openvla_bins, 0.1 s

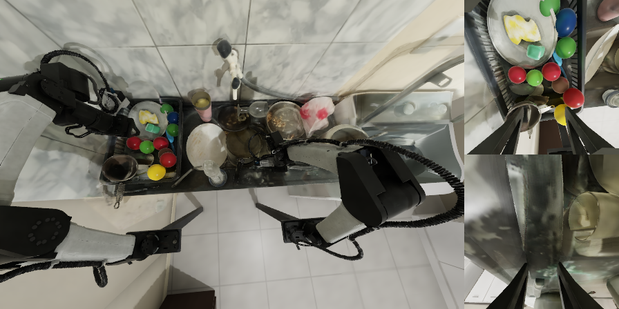R 234 57 685, 19 29 94, -1 -95 30, 42. L -389 -86 486, -2 12 99, 99 11 0, 63. Camera 666, 3 -27 -96

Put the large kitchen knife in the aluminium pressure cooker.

128 128 127 128 128 128 0 128 128 128 128 128 128 172
